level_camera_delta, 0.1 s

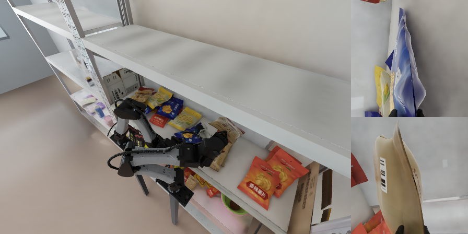R 225 543 415, 61 13 78, 25 -97 -4, 16. L 54 799 551, 75 33 57, -13 92 -37, 19. Camera 846, 0 72 69, 100 0 0

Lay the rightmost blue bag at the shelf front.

R500500500500500500499 L494444484502497492497
